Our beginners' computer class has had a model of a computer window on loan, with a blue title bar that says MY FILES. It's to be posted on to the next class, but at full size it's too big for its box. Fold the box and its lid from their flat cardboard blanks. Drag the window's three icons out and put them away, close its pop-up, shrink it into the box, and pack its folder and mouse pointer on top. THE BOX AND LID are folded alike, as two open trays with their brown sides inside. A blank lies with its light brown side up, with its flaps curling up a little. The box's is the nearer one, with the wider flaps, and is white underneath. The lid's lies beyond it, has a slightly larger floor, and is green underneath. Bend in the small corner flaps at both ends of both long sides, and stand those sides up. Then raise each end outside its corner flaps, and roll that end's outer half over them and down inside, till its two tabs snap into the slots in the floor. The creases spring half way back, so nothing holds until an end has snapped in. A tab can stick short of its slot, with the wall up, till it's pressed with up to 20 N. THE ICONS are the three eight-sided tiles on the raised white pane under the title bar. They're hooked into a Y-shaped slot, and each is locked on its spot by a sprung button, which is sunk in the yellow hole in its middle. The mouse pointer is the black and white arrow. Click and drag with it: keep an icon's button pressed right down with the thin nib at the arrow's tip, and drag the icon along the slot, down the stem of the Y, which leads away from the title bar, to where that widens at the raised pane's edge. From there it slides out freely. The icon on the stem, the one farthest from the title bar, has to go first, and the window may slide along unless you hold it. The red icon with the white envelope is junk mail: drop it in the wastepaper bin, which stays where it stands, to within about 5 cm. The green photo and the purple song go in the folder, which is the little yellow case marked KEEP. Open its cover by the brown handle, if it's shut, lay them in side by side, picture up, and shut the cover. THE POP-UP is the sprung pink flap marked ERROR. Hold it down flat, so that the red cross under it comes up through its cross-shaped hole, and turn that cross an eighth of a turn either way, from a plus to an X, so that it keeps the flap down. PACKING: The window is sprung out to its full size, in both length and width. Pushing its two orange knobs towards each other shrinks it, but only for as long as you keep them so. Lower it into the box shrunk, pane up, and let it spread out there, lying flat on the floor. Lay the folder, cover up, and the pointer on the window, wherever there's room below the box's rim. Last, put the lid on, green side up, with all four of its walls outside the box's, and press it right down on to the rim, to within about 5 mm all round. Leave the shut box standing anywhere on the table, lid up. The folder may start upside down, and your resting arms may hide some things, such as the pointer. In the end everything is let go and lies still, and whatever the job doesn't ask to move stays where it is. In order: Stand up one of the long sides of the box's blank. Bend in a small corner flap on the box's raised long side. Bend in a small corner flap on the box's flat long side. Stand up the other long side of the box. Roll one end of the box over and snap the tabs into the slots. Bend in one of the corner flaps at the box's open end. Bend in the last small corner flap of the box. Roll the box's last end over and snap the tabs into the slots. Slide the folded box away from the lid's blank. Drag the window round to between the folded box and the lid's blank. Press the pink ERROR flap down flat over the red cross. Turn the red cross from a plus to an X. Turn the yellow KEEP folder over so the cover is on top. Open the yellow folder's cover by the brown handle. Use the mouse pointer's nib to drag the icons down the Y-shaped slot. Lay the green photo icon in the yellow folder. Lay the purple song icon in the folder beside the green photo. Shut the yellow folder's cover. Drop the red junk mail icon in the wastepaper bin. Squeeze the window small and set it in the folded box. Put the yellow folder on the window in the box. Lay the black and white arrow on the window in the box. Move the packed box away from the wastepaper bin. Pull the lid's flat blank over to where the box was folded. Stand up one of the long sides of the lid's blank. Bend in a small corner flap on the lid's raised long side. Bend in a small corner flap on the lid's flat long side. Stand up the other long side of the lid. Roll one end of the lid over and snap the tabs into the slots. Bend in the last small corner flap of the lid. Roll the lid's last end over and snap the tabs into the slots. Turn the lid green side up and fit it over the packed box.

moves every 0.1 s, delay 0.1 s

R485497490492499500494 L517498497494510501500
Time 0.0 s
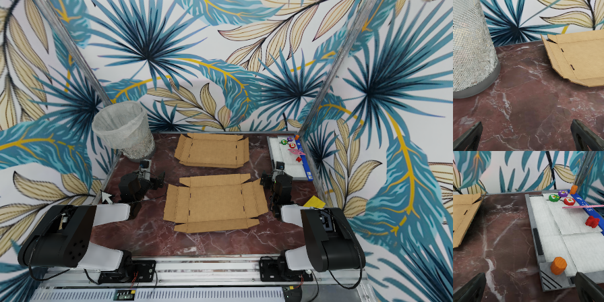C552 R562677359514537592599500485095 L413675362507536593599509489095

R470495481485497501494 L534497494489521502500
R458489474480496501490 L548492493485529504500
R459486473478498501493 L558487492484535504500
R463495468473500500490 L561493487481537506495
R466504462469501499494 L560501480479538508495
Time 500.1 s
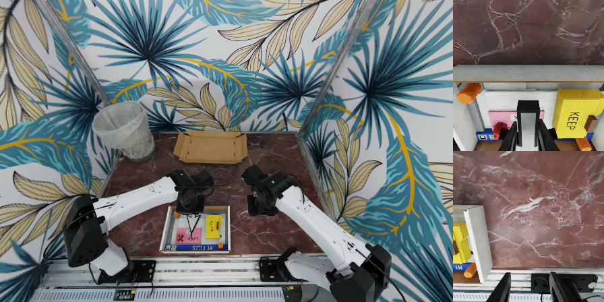C552 R533662304501600508600499500041 L468677310500600500600500501019

hold
hold
L500509499
L500517498
L500516498
L501516499
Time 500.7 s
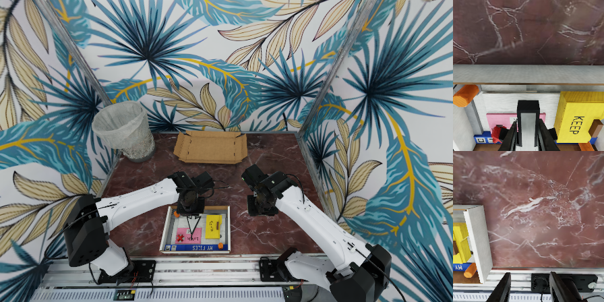C552 R533662304501600508600499500041 L468680309499600499600501501019

L503514501
L502512501
L502511502
L503510502
L502510502
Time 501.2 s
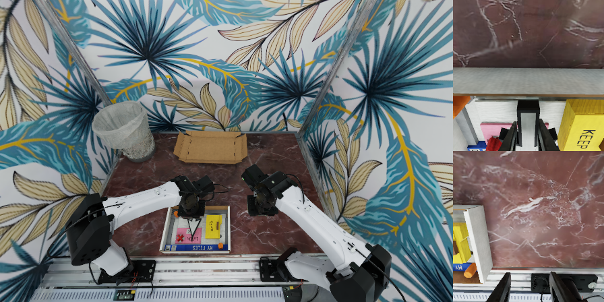C552 R533662304501600508600499500041 L468685309499600499600501501019

L501510501
L501510501
L500510501
L500508501
L500505501
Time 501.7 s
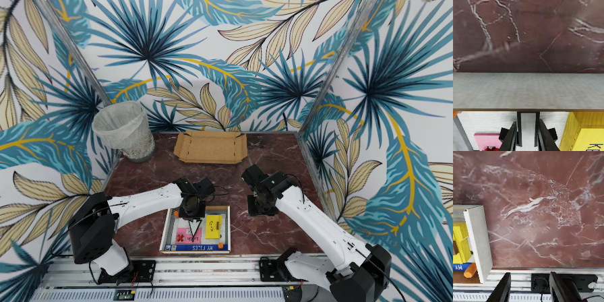C552 R533662304501600508600499500041 L468688308499600499600501501019

L501502502
hold
hold
L499501501501501501509
hold
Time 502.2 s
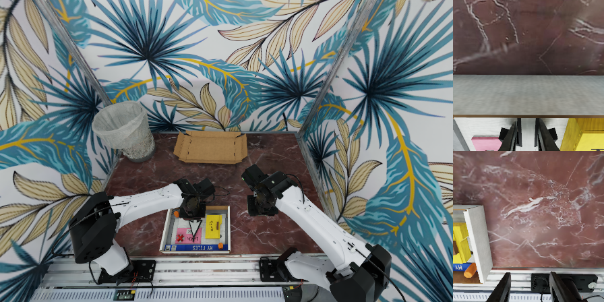C552 R533662304501600508600499500041 L469689309499600499600501501019

hold
hold
hold
L499501501500501501515
L499501500500501500515
L499500500500500500509
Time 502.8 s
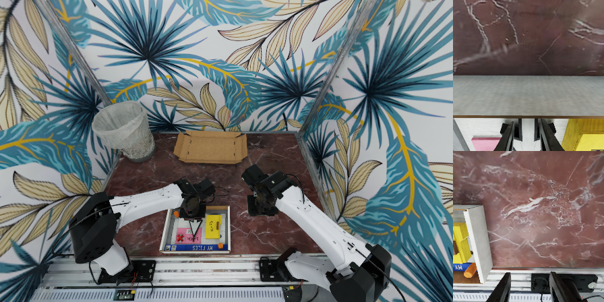C552 R533662304501600508600499500041 L469689309499600500600501501030

hold
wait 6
L500478500
L500456500
L496439503501502499500
L491431505503504498500
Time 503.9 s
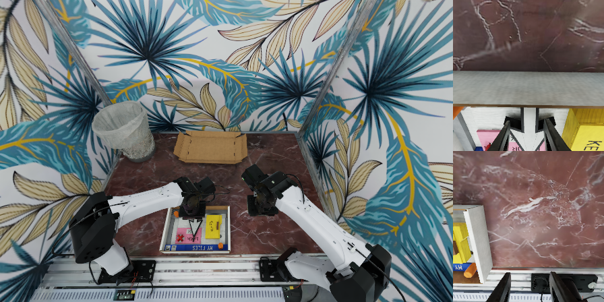C552 R533662304501600508600499500041 L469685309498600499600502501034

L470444511504512500500
L451459517506519502500
R489503496 L440469524507525502500
R477506492499500500500 L440472526509529501500
R464510488497500500500 L444474525510533500500
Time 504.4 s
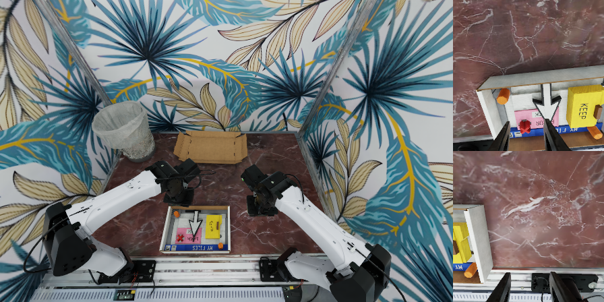C552 R532662303501600507600499501041 L457666317503600507599498487034

R458512487496503500500 L448477524510536500500
R454511488497505501500 L453481521510539498516
R450507489498506503500 L457484518510543495516
R449505490499506504500 L461487515510545493521
R449505491499506505500 L464486516511547491513
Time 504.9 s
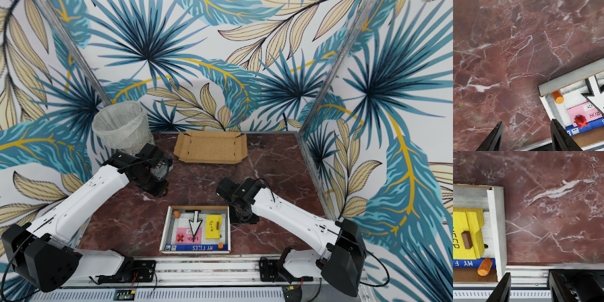C552 R517669297505600501600495505041 L433659326507598516589501454053

R464513495499506505500 L468485517512548489519
R478521499500505505500 L470484519513548488513
R489515501500505504500 L486484514511538490507
R494510500500503503500 L502488510509527492500
R493502501500502503500 L513491504506518493500
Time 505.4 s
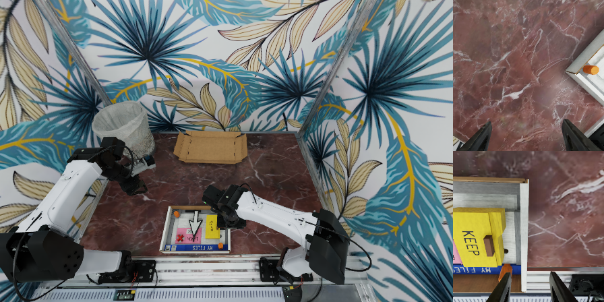C552 R507675295503600500600497501041 L415656332522596518563501422074

R495501500 L513491503504511494500
R497501499 L511492503504507494500
R498501498 L510492504503505495500
R499501498 L509492504503504495500
R499501498 L509492504503503495500
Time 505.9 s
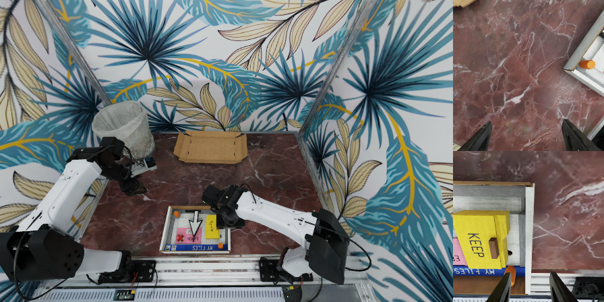C552 R506675295501600501600499500041 L416656331525595518554501416074

R499501498 L509492504503502495500
R499501498 L509492504503502495500
R499501498 L509492504503502495500
R499500498 L509492504503502495500
L509492504503502495500
L509492504503502495500
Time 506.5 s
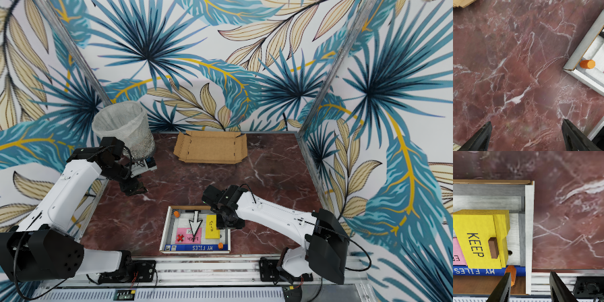C552 R506675295501600500600499500041 L417656331525595518554501416074

L508492504503502495500
L505493504502502497500
L503496503
L502498502
hold
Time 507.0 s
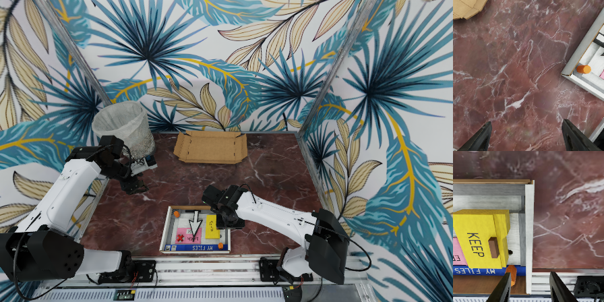C552 R506675295501600500600499499041 L418654332529594520553501415074

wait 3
R499507500
R499513500
R499520501
R499523501
R498524502
R497524502
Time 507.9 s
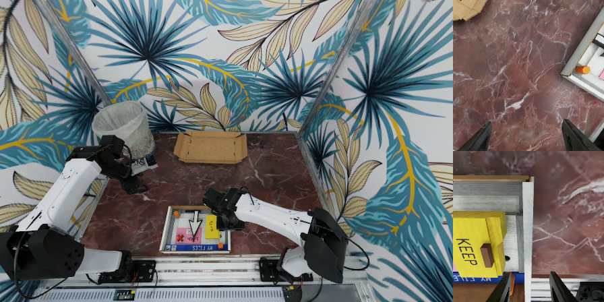C552 R506680294501600499600499499041 L419654333529594519552501415074

R497524503
R497524503
R497517503501499501486
R497510503501499501486
R497504503501499501492
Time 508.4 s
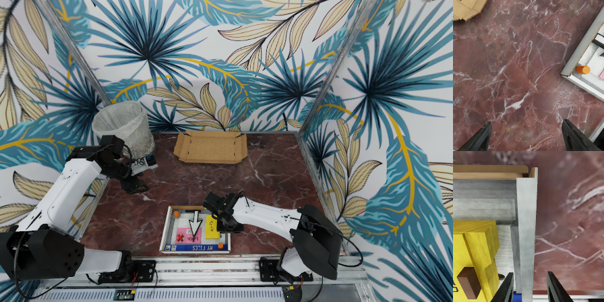C552 R506688294501600499600499499032 L419654332529594519552501415074

R499504502
R501504501
R501504501
R502503501500499499486
R502503500500500499486
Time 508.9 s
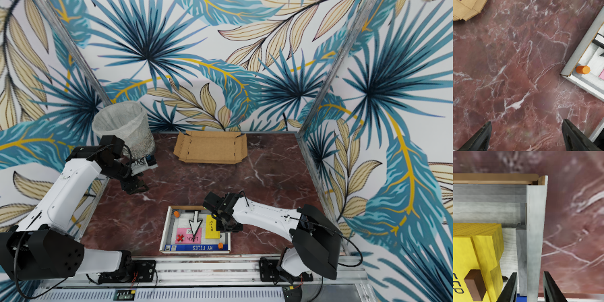C552 R505688295500600500600500499025 L419654332529594519552501415074

R502504500500500499492
R502504500
R502504500
R502503500
R502503500499499499486
R502503500499499499486
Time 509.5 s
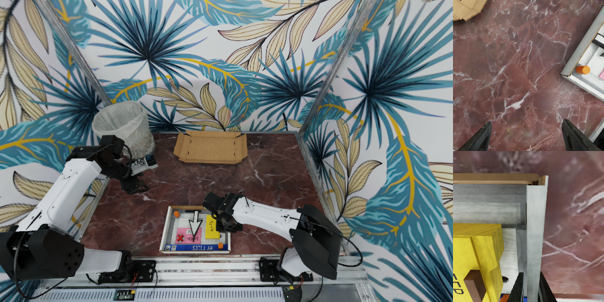C552 R505688295500600500600500499011 L419654332529594519552501415074

R501503500499499499492
R501503501500500499492
R501503501500500499492
R501503501
R501503501
R501498501
R501493501
R506492504500498499492
R512491507500497499492
R518491511500495499492
R524491513500494499492
R533491517500492499492
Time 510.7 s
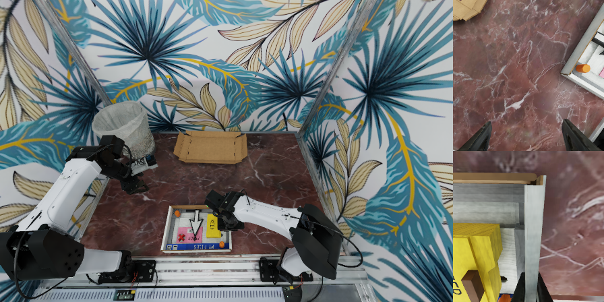C552 R507688297500600500600500502009 L419654332529594519552501415074

R541492519500491499492
R534492514500492499492
R534492514500490499492
R535492515501489500492
R531492511501490500492
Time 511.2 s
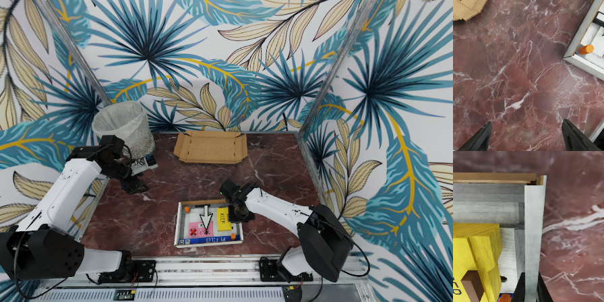C552 R519688305501600499600499507009 L419654332529594519552501415074

R534491513501490499492
R535492516501488499492
R530492514501489499492
R533492515501489499492
R533491515501489499492
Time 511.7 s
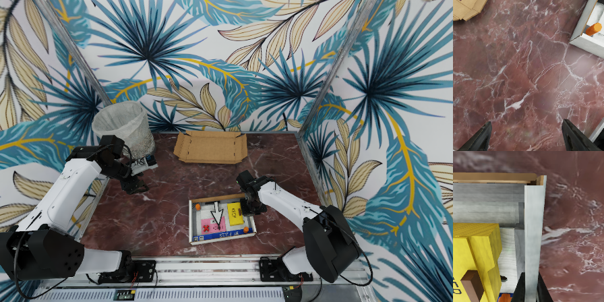C552 R531688311501600499599499514009 L419654332529594519552501415074

R535491516501490499492
R526491512501492500492
R520491511501492500492
R517491511502492500492
R517491512502492500492
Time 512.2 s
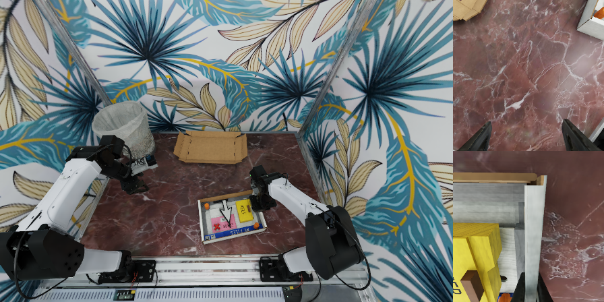C552 R541688316501600499598500520009 L419654332529594519552501415074

R515491513502493500492
R512491513502494500492
R511491512502495500492
R510491511502496500492
R510491511502496500492
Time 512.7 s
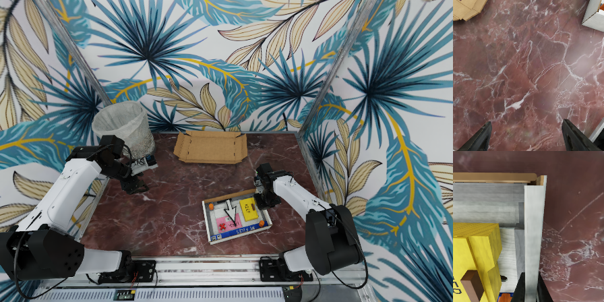C552 R546688318501600498597500524009 L419654332529594519552501415075

R510491512502496499492
R509491511502497499492
R507491509502497499492
R505491507
R504491506
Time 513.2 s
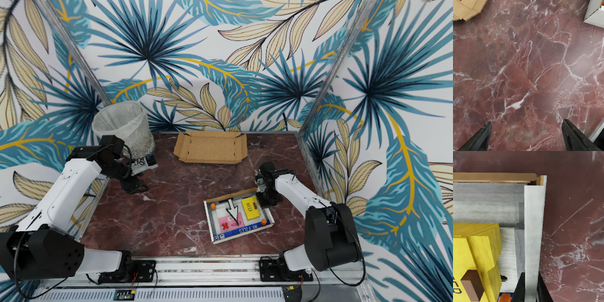C552 R548688320500600498596500526009 L419654332529594519552501415075

R504491506
R504491506
R504491506
R504492506
R502494505
R500496503
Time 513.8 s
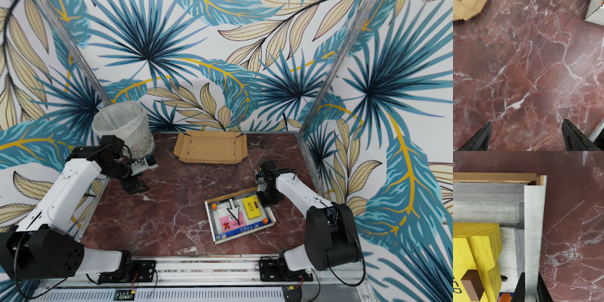C552 R549687321502600499596498528009 L419654332529594519552501415075

R499497502
R499497502
R499497502
R499497502
R498497502
R498498502
R498498501
R498498501
R498498501
R498498501
R498498501
R511498509501499502492
R524498517501497501492
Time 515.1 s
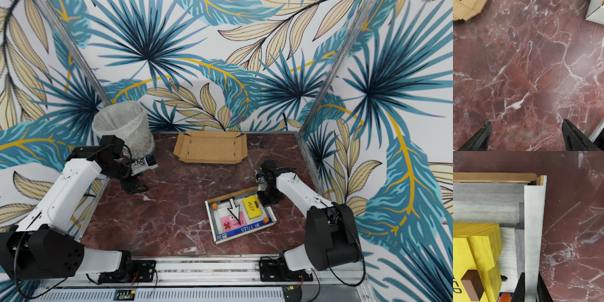C552 R550686321502600499596498529009 L419654332529594519552501415075

R530499521501496501492
R530501522500495501492
R529502521499493502492
R528503519499493502492
R530502520499493502492
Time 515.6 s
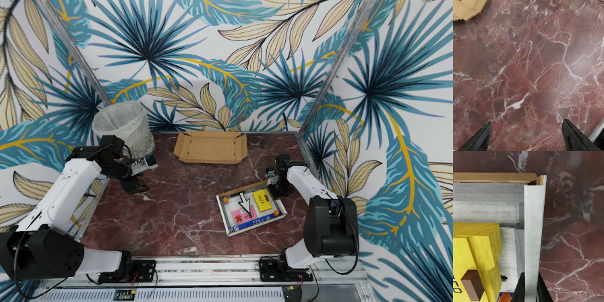C552 R564685330503600501595497530009 L419654332529594519552501415075

R530502520499493502492
R527503519499493502492
R528503519499494502492
R529503518499493502492
R527503517499494502492
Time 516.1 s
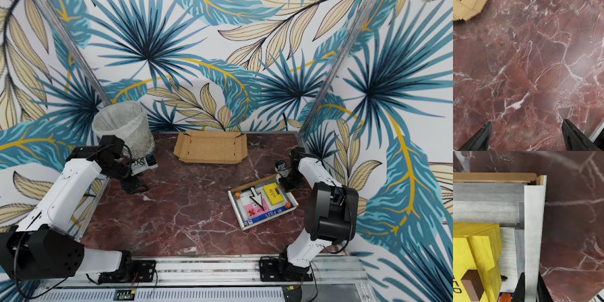C552 R578685339503600501594496534009 L419654332529594519552501415075

R529503518499495502492
R529503519499495502492
R521504514498495502492
R523504514498496502492
R525504515498496502492
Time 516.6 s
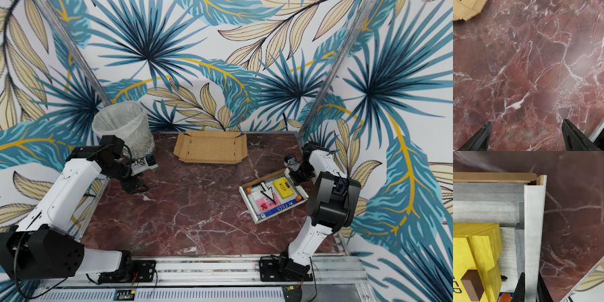C552 R591685347504600502592496538009 L419654332529594519552501415075

R520504512498497502492
R521504510498497502492
R518504509498497502492
R516504510498497503492
R515505508498498503492
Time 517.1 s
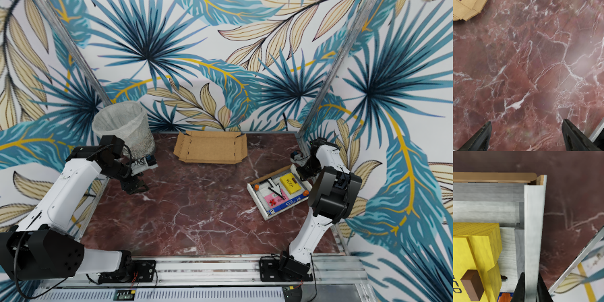C552 R601685354504600502591496541009 L419654332529594519552501415075

R511505505498498503492
R508505504498498503492
R505507503498498503492
R504508502498499503492
R502509501498499503492
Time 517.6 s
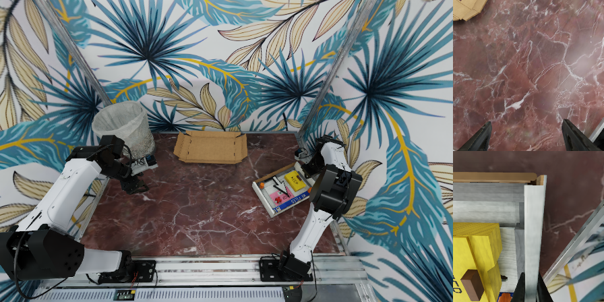C552 R607685357504600502590496543009 L419654332529594519552501415075

R500512500498500503492
R499513500
R499514500
R498513501
R498513501
